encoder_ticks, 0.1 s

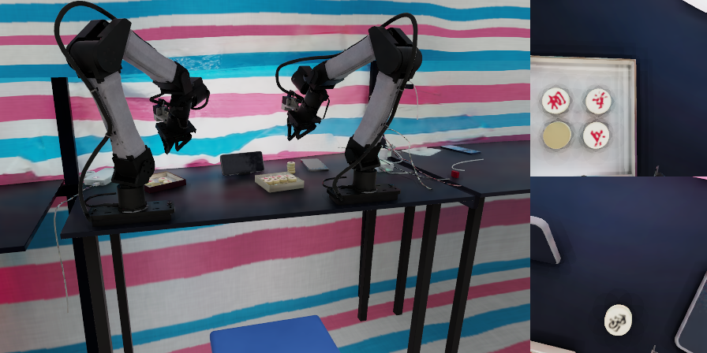R joints 22 69 45 -33 0 0, 283 -194 130, 51 21 -83, 38 -92 0, 34. L joints -40 72 46 -46 -28 -65, 244 206 117, 52 18 -83, 47 -87 11, 31. Camera -940 205 377, 93 -23 -29, -24 -97 0
2293,2828,2556,1675,2046,2045,34,1589,2865,2567,1529,1733,1303,31

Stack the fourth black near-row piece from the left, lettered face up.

2293,2820,2567,1677,2047,2045,32,1589,2865,2567,1529,1733,1303,31
